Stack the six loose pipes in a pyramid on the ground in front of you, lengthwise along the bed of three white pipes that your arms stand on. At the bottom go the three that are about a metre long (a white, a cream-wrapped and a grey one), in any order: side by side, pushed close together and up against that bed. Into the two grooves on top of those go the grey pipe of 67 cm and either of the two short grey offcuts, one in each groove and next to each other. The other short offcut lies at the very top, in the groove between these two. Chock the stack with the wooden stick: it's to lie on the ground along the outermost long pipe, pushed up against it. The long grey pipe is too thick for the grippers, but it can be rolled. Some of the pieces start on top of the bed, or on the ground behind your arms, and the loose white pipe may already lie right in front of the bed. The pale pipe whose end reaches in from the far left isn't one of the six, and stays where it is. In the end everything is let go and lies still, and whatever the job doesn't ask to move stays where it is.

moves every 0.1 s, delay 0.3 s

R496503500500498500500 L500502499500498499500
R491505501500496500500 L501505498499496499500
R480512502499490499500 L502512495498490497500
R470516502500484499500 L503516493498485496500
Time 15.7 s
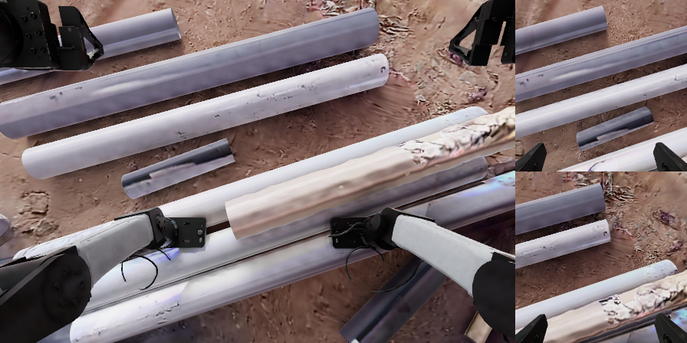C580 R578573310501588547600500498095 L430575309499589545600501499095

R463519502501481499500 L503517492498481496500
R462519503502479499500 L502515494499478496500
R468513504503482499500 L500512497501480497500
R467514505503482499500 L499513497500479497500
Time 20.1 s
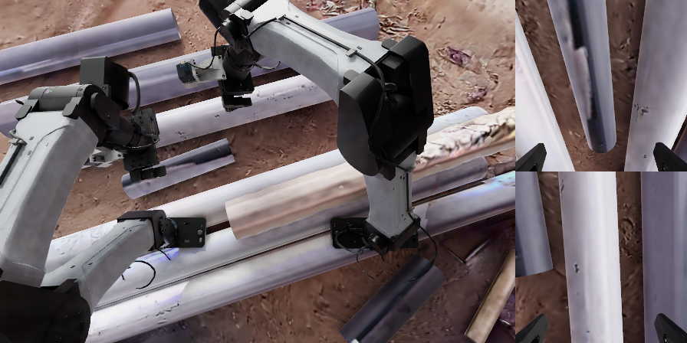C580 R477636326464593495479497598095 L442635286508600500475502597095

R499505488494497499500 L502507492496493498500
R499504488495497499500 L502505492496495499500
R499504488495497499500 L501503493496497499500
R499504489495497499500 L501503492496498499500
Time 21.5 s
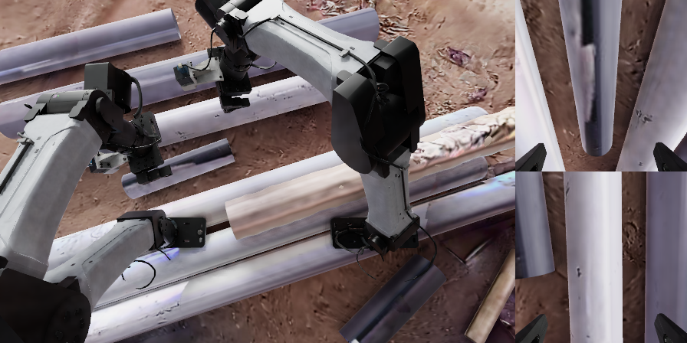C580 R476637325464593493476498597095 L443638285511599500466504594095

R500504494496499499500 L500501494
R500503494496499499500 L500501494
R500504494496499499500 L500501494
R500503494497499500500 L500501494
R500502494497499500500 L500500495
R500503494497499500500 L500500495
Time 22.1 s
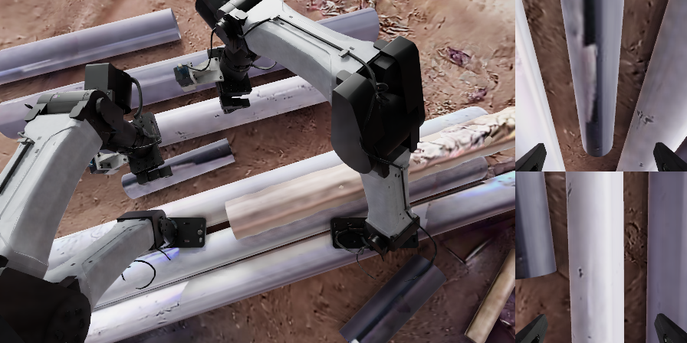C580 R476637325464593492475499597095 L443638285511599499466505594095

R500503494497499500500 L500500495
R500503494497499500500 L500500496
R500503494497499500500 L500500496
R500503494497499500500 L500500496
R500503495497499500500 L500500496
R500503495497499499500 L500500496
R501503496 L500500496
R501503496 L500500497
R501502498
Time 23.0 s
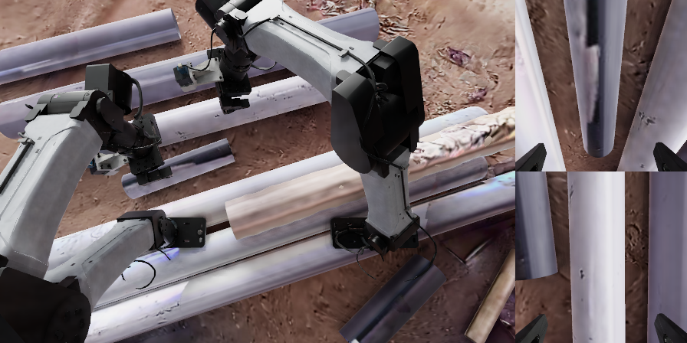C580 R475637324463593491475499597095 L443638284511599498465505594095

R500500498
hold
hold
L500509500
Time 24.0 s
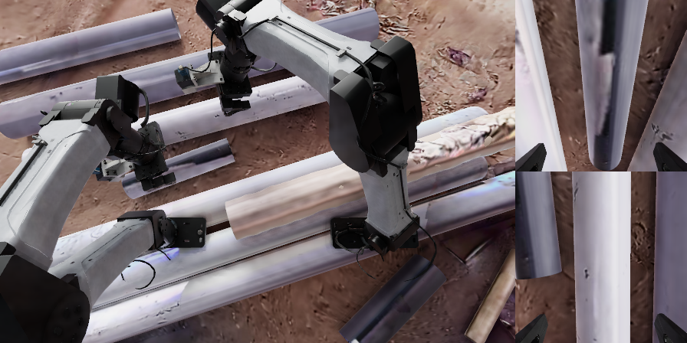C580 R476638323465593489475502597095 L444645281512599494465510593095

L503534513506500500500
L503532513505500500500
L503525516506500500500
L503520516506500500500
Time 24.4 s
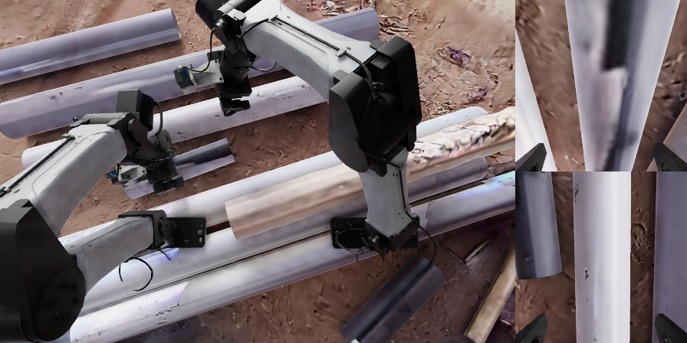C580 R476637323465593489474502597095 L445656280511599492465511593095

L502514514506500500500
L501511511505500500500
R496509500 L501507509504500500500
R493517499 L501504507
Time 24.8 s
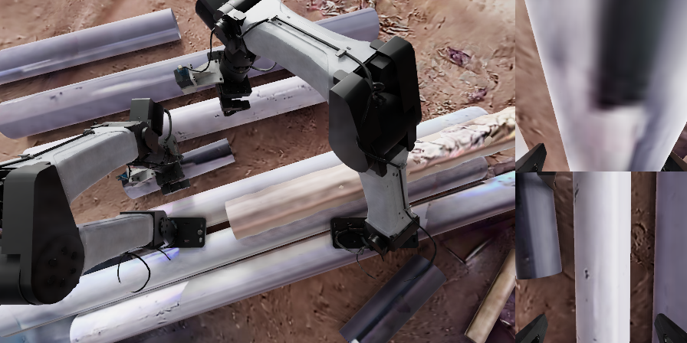C580 R476637323465593489474502597095 L446664281511599494465510593095

R488530499 L501503506
R485540498 L500502504
R489535498 L500502503
R491534497500501500500 L500502502501500500460
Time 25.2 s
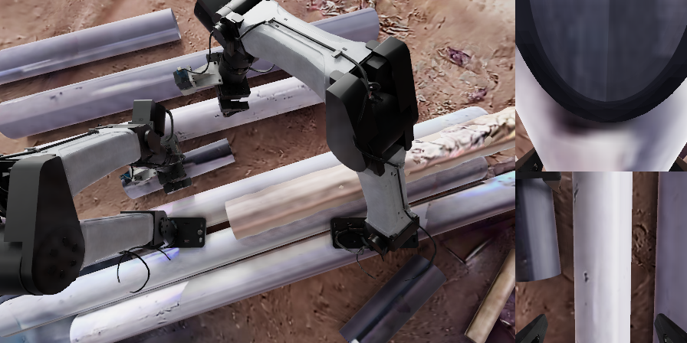C580 R474639323465593489474502596095 L446666282511599497465507593095

R490531499 L501502502501500500460
R490530500 L501502502500500500479
R491531499 L501502501500500500485
R494528498500503499500 L501498502500501500485
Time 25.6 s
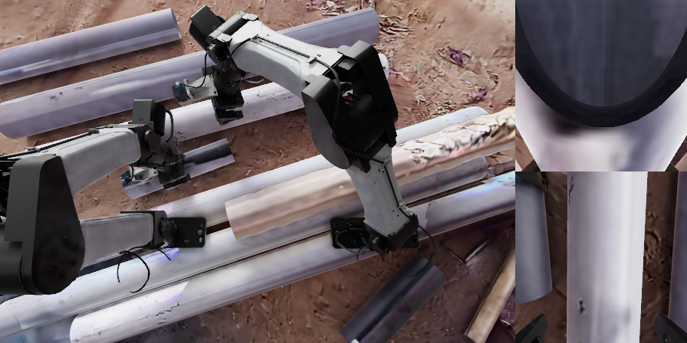C580 R470650321465593487471502596095 L446666283511599497465507593073

R496523498500503499500 L500494502500501500485
R497520499500503499500 L496486502500503500490
R498520499500503499500 L491479502500505500490
R500519499500503499500 L482475505501507500490
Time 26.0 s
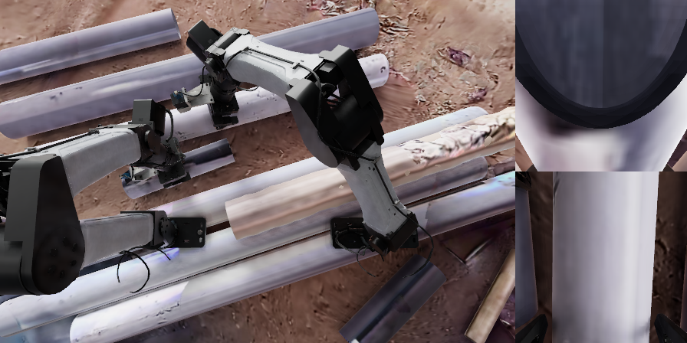C580 R467657321465593488471502596095 L446666283511599497465506593070

R500517499500503499500 L474474506502508500490
R502513499500503499500 L468475503501509500490
R503510499500503499500 L466475500501510500490
R504509499500503498500 L464472500501510500490
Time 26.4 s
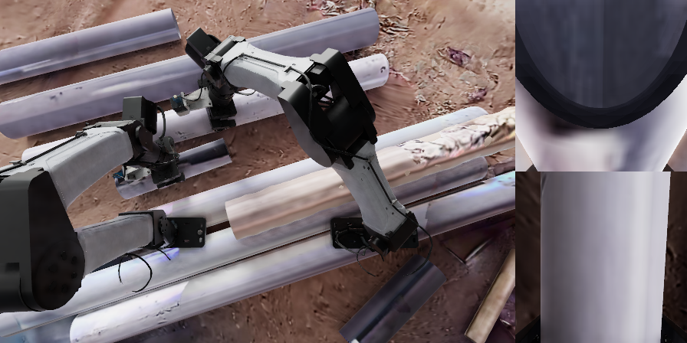C580 R465661321464593488471501596095 L442662282511599496466507594070

R505508499499503498500 L464469502501510500490
R504507499499503498500 L472473503501509501490
R504507499499503498478 L472472503501508501490
R504507499500502498478 L471471501500507501490
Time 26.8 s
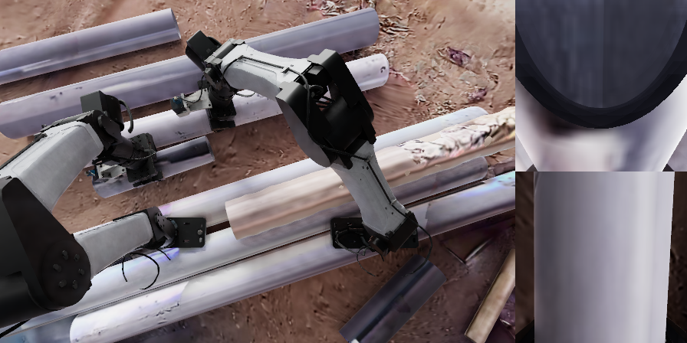C580 R464662321463592488471501596095 L431655282512599496468508594070

R504507500500502498484 L471473502500505501490
R504507500500502498484 L469472504501506501490
R504507500500502498484 L468473502500506500490
R504507500 L469475502499505500490
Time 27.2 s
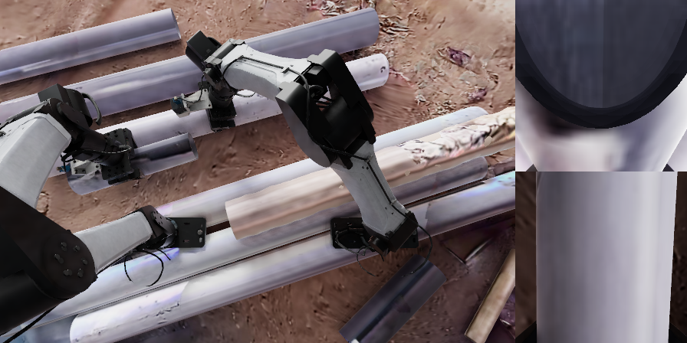C580 R465662320464592488471501596090 L422647283512599497470507595070

R504504501 L466475504500505500490
R504502500 L465475504500505500490
R504500500 L462474504500504500490
R504492501 L460474503501504501490
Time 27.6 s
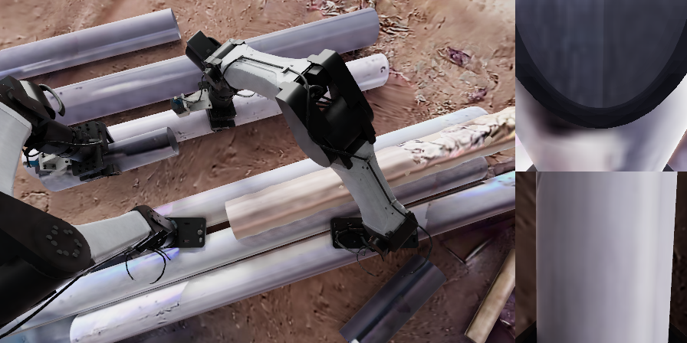C580 R465662320464592488471501596090 L412640284512599497471506595070

R504485501 L459475501500504501490
R504478501 L458476499500504501490
R506472497499502498490 L457480494500504501490
R508466493498502498490 L457483489500504501490
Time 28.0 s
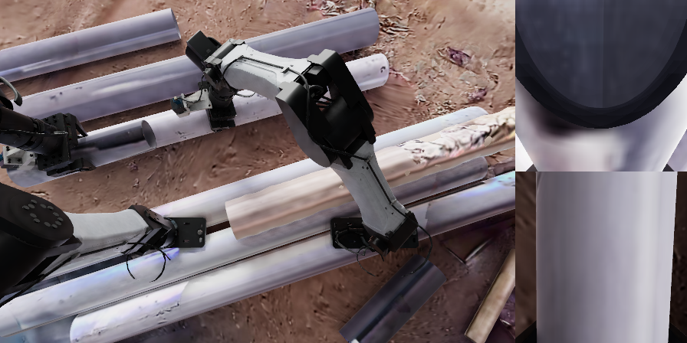C580 R465662320464592488471501596090 L401633285512599498471505595070

R509460491498502498490 L458485485500504501490
R511459484497501498490 L459488481500504501490
R514458477495501498490 L459491479501504501490
R515457473495500498490 L459492476501504501490
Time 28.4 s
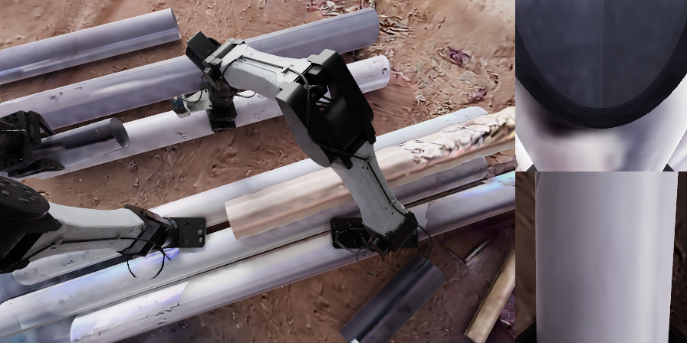C580 R465662319465593486472504596090 L387628284512599498470505595070

R511458478497499500490 L470494484500504501490
R508458478497499501490 L471494482500505502490
R507459476497498502490 L471494478501505502490
R509458472495498503490 L465493473501504502490
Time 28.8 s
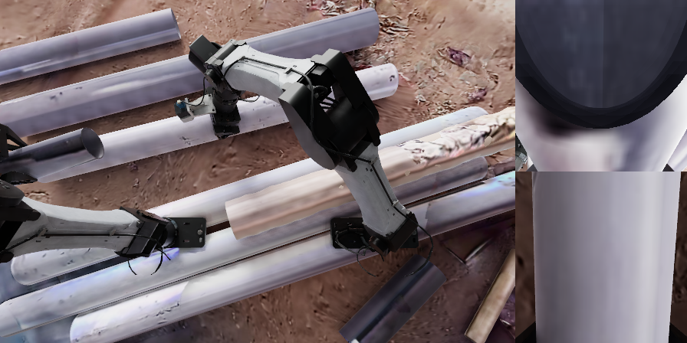C580 R469661314470593480474512596090 L375626276513599499468505595070

R506458477497498504490 L471494478501503503490
R505458476496498504490 L477495476501504503490
R505458475496499504490 L482496471501504502490
R506458472495499504490 L479496465501504502490
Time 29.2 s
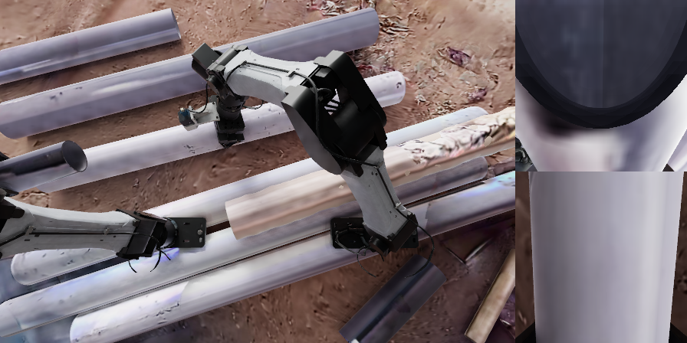C580 R473661307473593475475518595090 L367626269513599499469505595070

R506459471494499504490 L481497458501503502490
R505461472494499505490 L486498457501504503490
R504463473494500505490 L491498457501504503490
R501463480496500506490 L493498470501504503490
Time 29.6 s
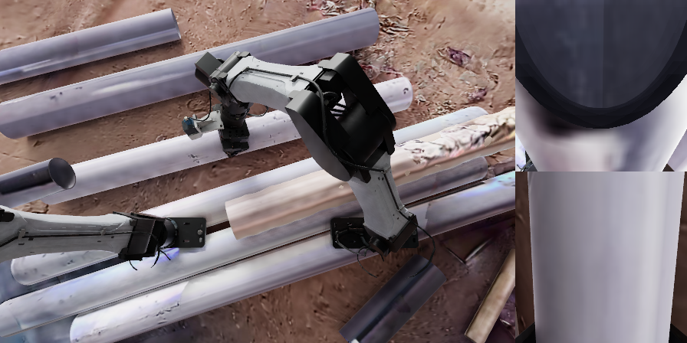C580 R476660300476592470474524594089 L362626259513599500468504595070

R498465484497501507490 L496499469500505503490
R497467487498501507490 L499499467500505503490
R497468486499501507490 L500499460501504504490
R495468489499501507490 L498496467500503505490
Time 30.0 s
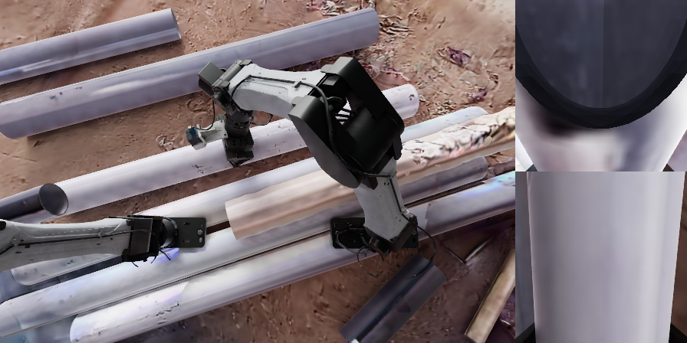C580 R479660294478591465474529592089 L361626246513599501467504594070

R494468491500501507490 L501497468500504506490
R494468493500500507490 L504498469500505506490
R495469493500500507490 L508499465500504506490
R495473494500501507490 L512502461500503507490
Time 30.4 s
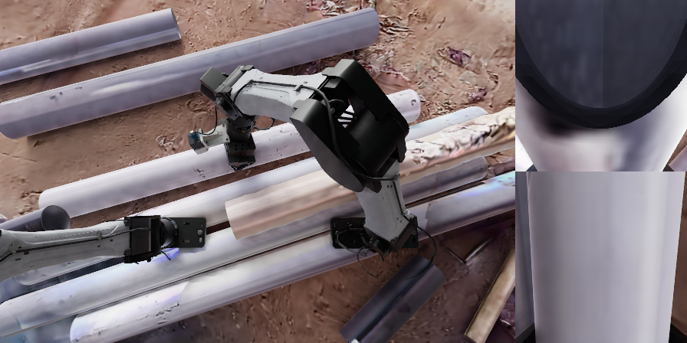C580 R480660291479591464474531592089 L362629235516599502467503594070

R494479494500501507490 L514505463499503507490
R494482495499501507490 L515506468499504507490
R494480496499500506490 L505502477499505508490
R494478496499500506490 L501503481498505508490
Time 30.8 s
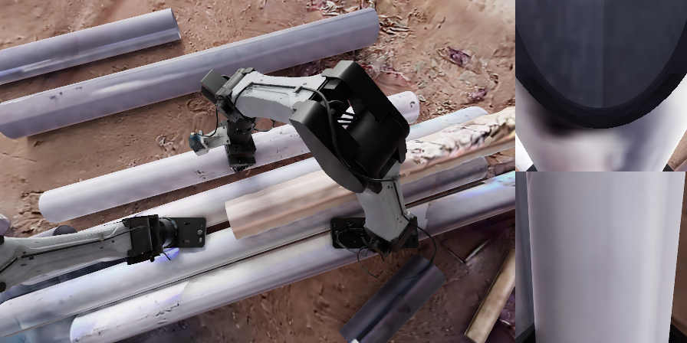C580 R480661290478591464474530592089 L368632224516599504466502594070

R494477496499500506490 L499505484498505508490
R494477496499500506490 L501506484498503507490
R494477496499501506490 L499504485498503507490
R494477496499500506490 L494503489497503507490
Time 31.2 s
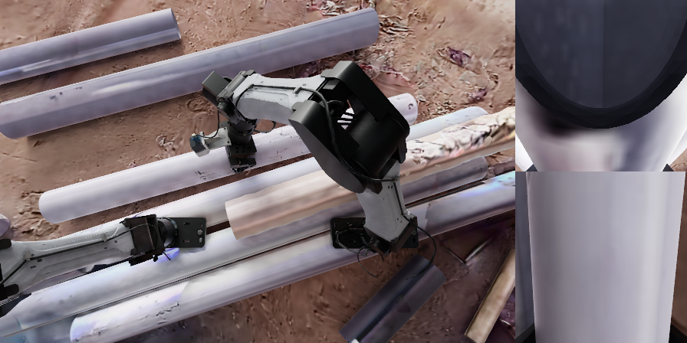C580 R480662290477591464474530592089 L374636218516599504467501595070

R494477496499500506490 L491502492497503507490
R494477496499501506490 L490502494497502507490
R494477496499501506490 L490502494498502506490
R494477496499500506490 L491502494498502506490
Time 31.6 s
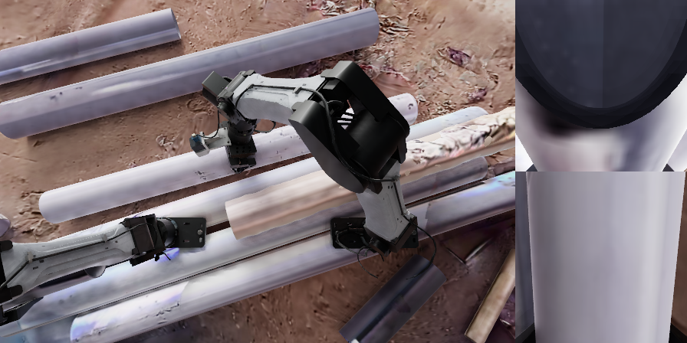C580 R480662290477591464474530592089 L377640215515599505468500595070

R494477496499500506490 L491503494498502506490
R494477496499500506490 L492504494498501505490
R494477496499501506490 L492502494498501505490
R494477496499500506490 L491499494498501505490
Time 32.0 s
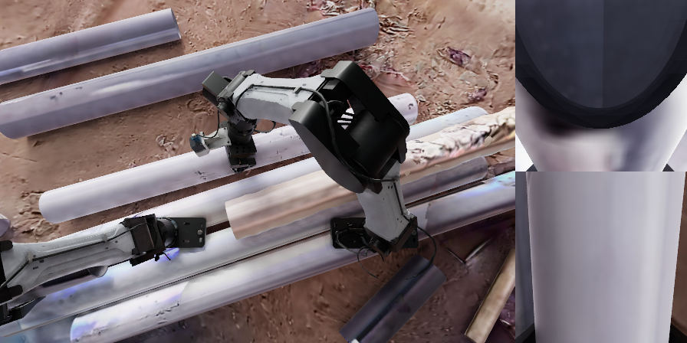C580 R480662290477591464474530592089 L376642215514599504469500595070

R494478496499500506490 L492498494498501504490
R494478496499500506490 L493498495499501504490
R494477496499501506490 L493498495499501503490
R494478496499500506490 L493497495499501503490
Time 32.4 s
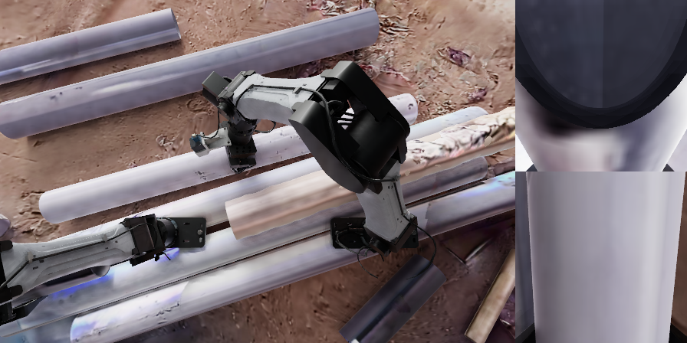C580 R480662290477591464474530592089 L376644215513599504469500595070

R494477496499500506490 L493497495499501503490
R494477496499500505490 L493497495499501503490
R494477496499501505490 L493497495499501503490
R494477496499500506490 L493497495499501503490
R494477497499501506490 L493497495499501503490
R494477497499501505490 L493497496499501503490
R494477497499501505490 L493497497499500503490
R494477497499501506490 L494497497
R494477497499500506490 L494498498
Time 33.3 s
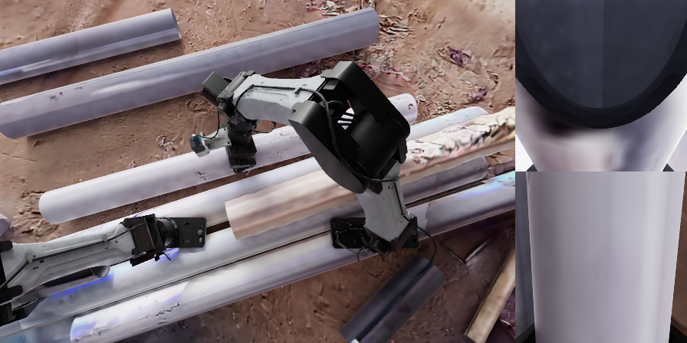C580 R480662290477591464474530592089 L376644214512599503470500595070

R494477497499500506490 L495497498
R494477497499501505490 L495497498
R494477497499501505490 L495497498
R494477497499501506490 L495497498
R494477497499501506490 L495497498
R494477497499501506490 L495497498
R494477497499501506490 L495497498
R494477497499501506490 L495498498
R493478498499500506490 L495497498
R492480499499500505490 L496498498
R494487500499500504490 L496497498
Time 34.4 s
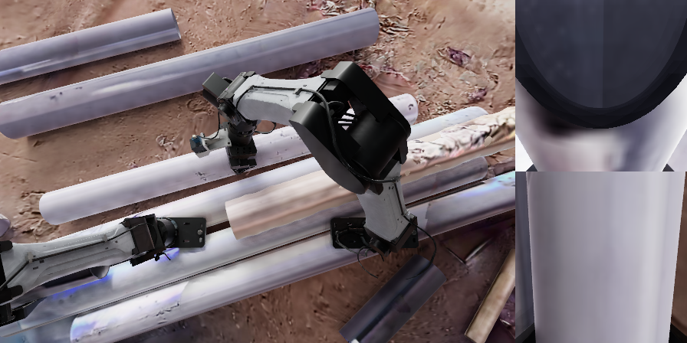C580 R481662289477590464473530592089 L376644214511599503470500595070

R496492500 L496498499
R496494501 L496498499
R496494501 L496498499
R496494501 L496498499
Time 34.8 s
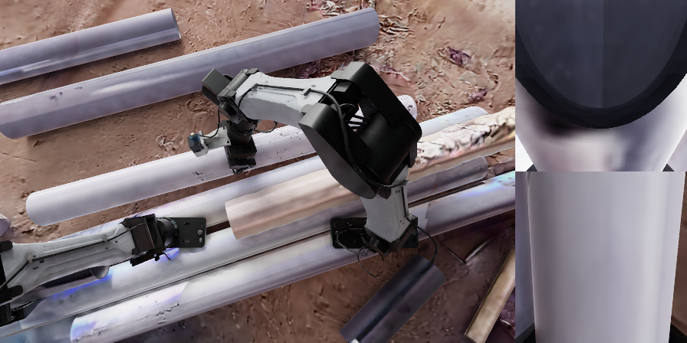C580 R480658289474590464473529592089 L375644214511599503470500595070

R496494502 L496498499
R496494502 L497498499
R496494502 L497498499
R496494502 L498498500
R496494502 L499498500
R496494502
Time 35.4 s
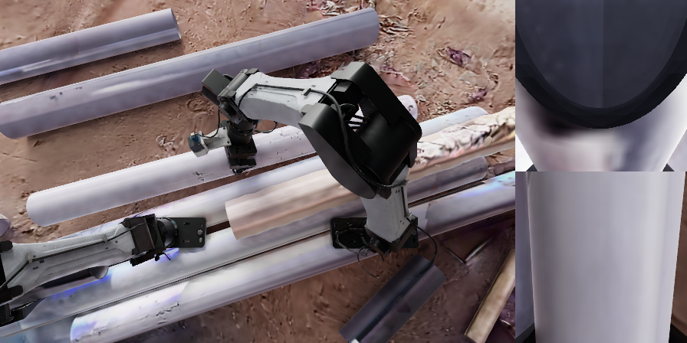C580 R480658289474589464473529592089 L375643214511599503470501595070

R496494503
R496495503
R496495503
R496496503
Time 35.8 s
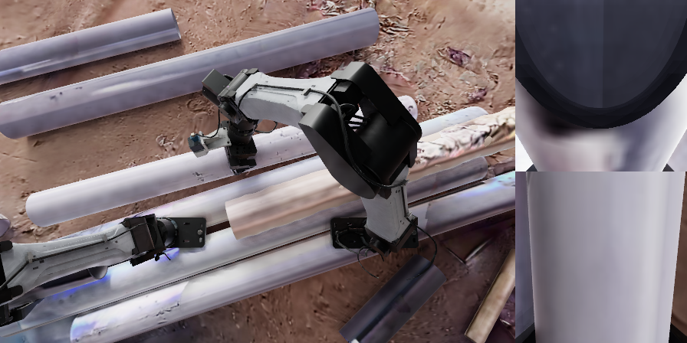C580 R480658288474589463473530591089 L375643213510599503470501595070

R496496503
R496500504 L499502500
R496503504 L499505500
R496508505 L500509500
R495513505 L501513501
R495518505 L503517502
R495522505 L505520503
R495526505 L506520503501500497490
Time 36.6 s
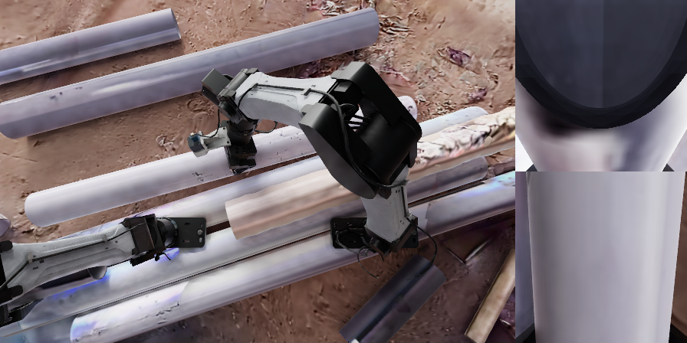C580 R480657288474589463473530591089 L374643213509600502470501595070

R496529505 L506520503501500497490
R497528504 L506517503501500497490
R497525503 L506515503501500497490
R497522503501499501514 L506515503501500497521
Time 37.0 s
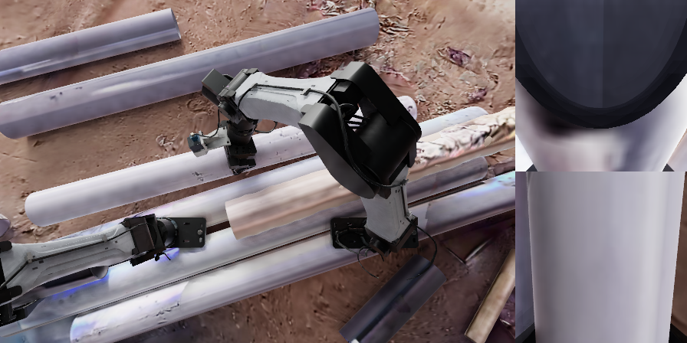C580 R480658288474589463473530591089 L373646213507600501470501595070

R498521502501499501506 L506515503502500497521
R499521502501499501505 L506514504502500496516
R505524503502499497500 L508514504502500496500
R509526504503499495500 L508514504502500495500
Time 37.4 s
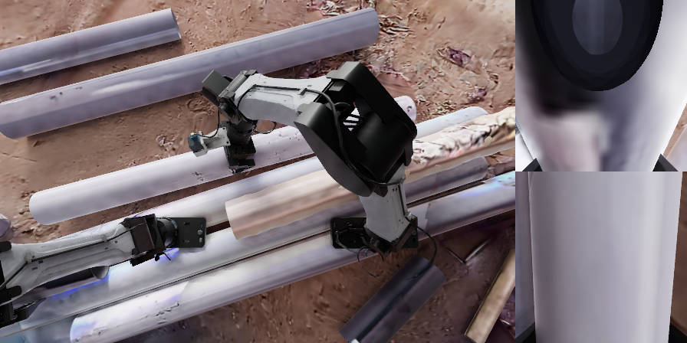C580 R478659289472588463473530591092 L373646213507600501470501595082

R510526504503499494500 L509514504502500495500
R511526504503499494500 L509514505502500495500
R512527504503499493500 L509514505502500495500
R513523505503499493500 L508510504502500495500
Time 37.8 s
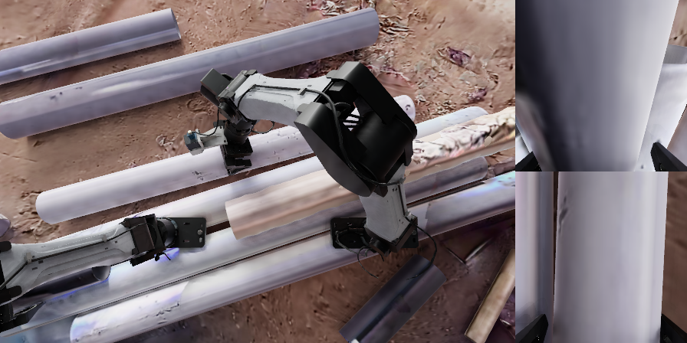C580 R476658289467586462472530591094 L372646212506600501470501595090

R514519507503499493500 L508506504502500495500
R516506510503499493500 L507494504502500495500
R519495512503499493500 L506482503502500496500
R523482518504499493500 L505469508502500497500
R527475523505500492500 L506462513501500497500
R532483530507499490500 L510467525501501497500
R536495534508499487500 L512476535502500496500
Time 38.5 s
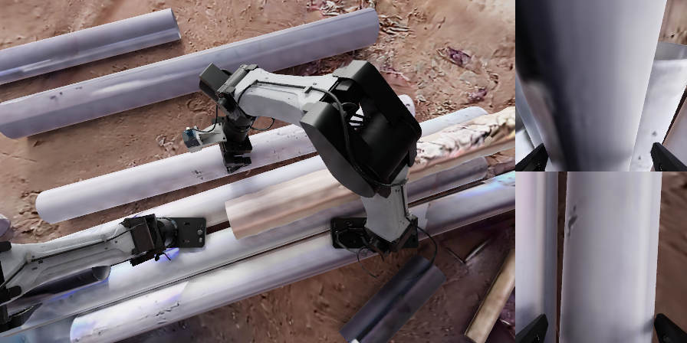C580 R476653290466586462471529591094 L372643212507600501470501595090

R538509533508499485500 L515488536502500495500
R540519536509499483500 L515497538502498495500
R541522539510499483500 L514502540502498496500
R540523545512499484500 L515506545502497496500
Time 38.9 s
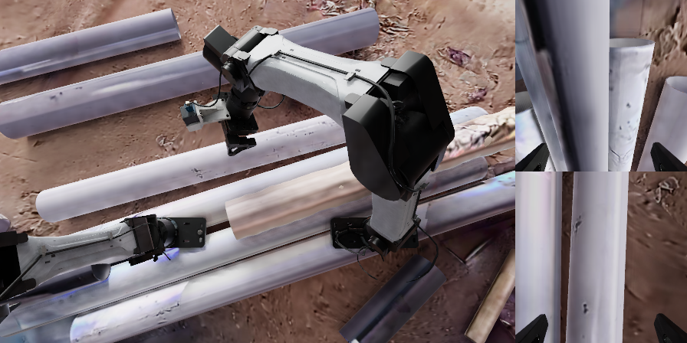C580 R479638299463587467471523593094 L372631218505600500472501596090

R535527536510498484500 L513507534501497497500
R536529537509498484500 L513508534501496497500
R537531538509498483500 L513508535501496497500
R539531545510499483500 L513508541501496498500
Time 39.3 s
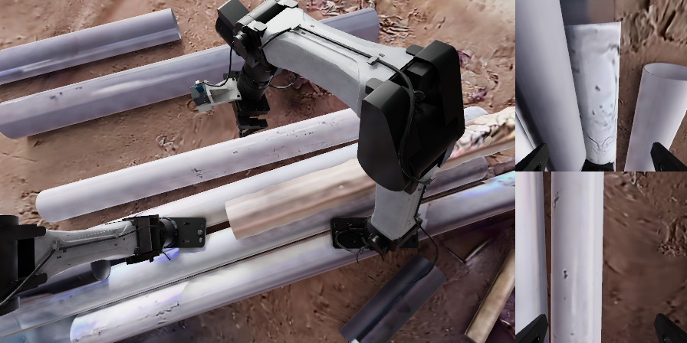C580 R486634309466591475474516595094 L374630231506600500474501597090

R536536538507500483500 L510508532501497498500
R537539537506500482500 L509508531500496498500
R537539538506499481500 L509508533500496498500
R539537544508499481500 L511509541500497498500
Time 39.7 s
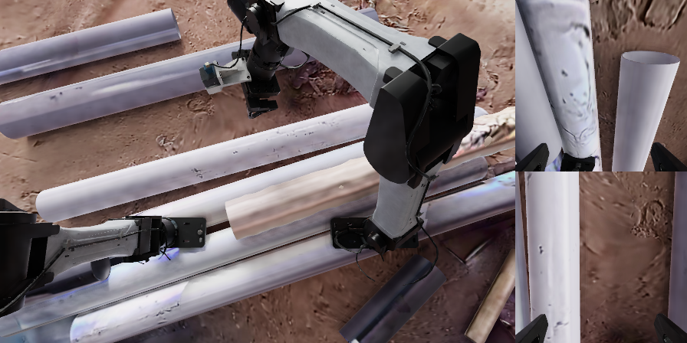C580 R491630320467593485474506596094 L376630242506600501474501597090

R536537538506500483500 L510509532500497498500
R538537537506500482500 L510508530500495499500
R538537538506500482500 L510508531500495499500
R539537545507500482500 L511508538499496499500
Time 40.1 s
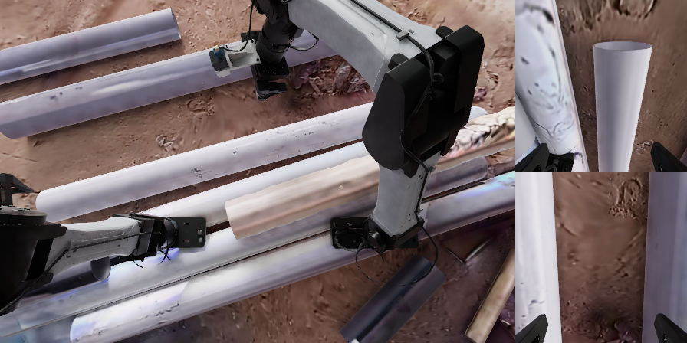C580 R497629330471595494475499597094 L378630254506600501475500597090

R537538538505500483500 L510508531499497498500
R538539538505500482500 L508508530499495498505
R538539539505500482500 L506509532499495498505
R539538545506501482500 L506509540499496498500
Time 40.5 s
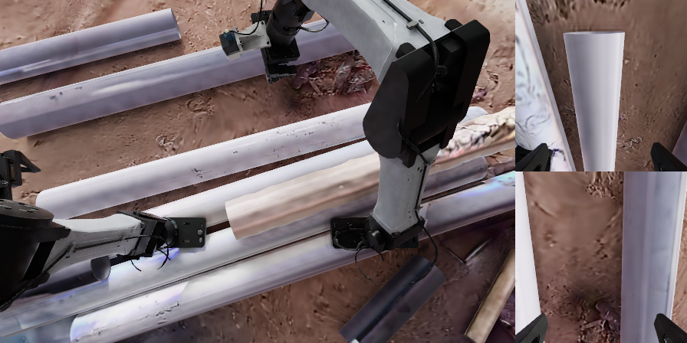C580 R503627341474597502476491597094 L380630265504600501475500597090

R536539537504501483500 L504510532499497498500
R536540534503502483500 L504510531499496498500
R535541532503501482500 L504510533498495498500
R535540537504501483500 L505509541498496499500
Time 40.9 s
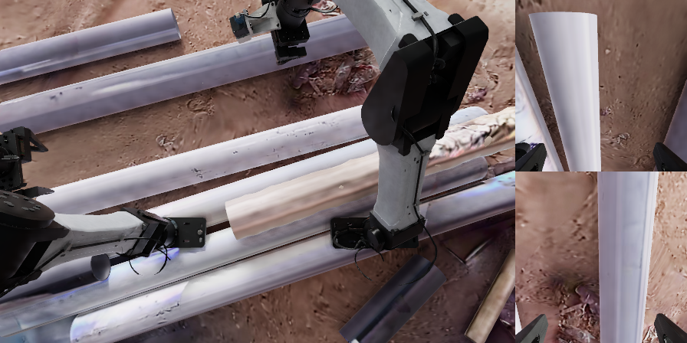C580 R508625352477597511476483596094 L382630277504600501475500597094

R533542530502502484500 L505510531498497498500
R531543524500502484500 L505510529498496498500
R528544518499502484500 L505511530497496498500
R525543519499502485500 L506511539497497498500
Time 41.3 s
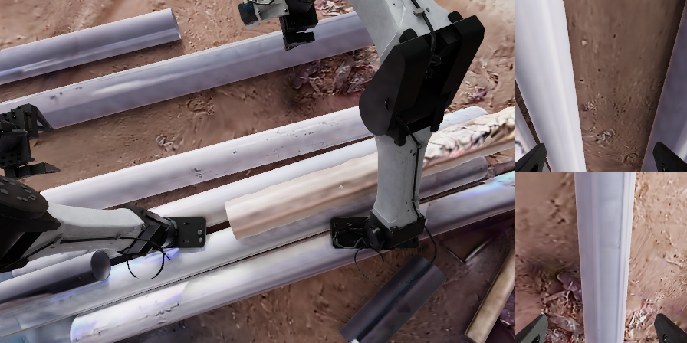C580 R513624360481596518476477594094 L384631288503600502475499597094

R524544516498502485500 L507511528497498498500
R523545513497502486500 L507512526496497498500
R523546510497502486500 L507512528496497498500
R522546509496503486500 L506512537496497499500
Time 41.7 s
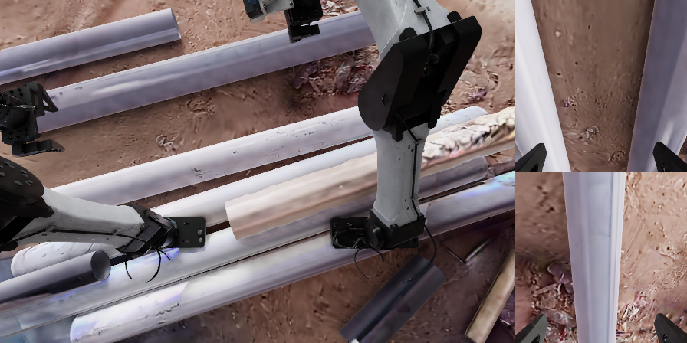C580 R515623363482596521475475594094 L385631299502600503474498597094

R521546509496503487500 L508513526495498498500
R521546509496503487500 L507513524495498498500
R521546509497503487500 L506513526494497498500
R521546509497503487500 L506513531494498499500
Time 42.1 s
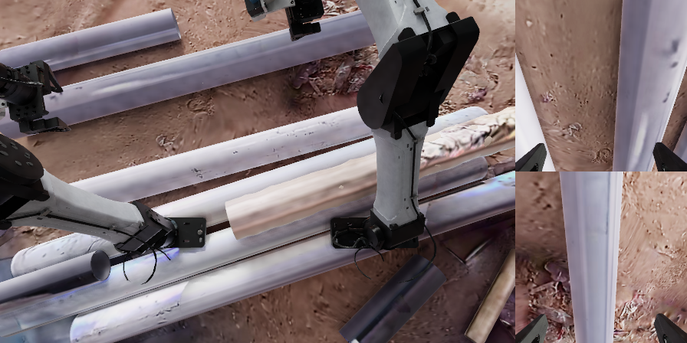C580 R516623364483596522475475593094 L386631312501600504475496597094

R521546509497503487500 L508515524494499499500
R521546509496503487500 L509515516493498498500
R521546509496503487500 L506515511493498498500
R519543508496503488500 L503515511493498499500
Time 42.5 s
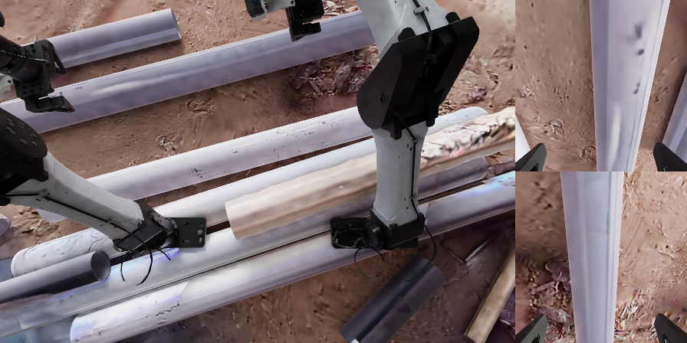C580 R516623364483596521475475593094 L388631324501600505475495597094

R517538507497502489500 L504516509493498499500
R516534507498502489500 L506516507493499498500
R516533507498502489500 L506516504493499498500
R516533507498502489500 L505516502493499498500
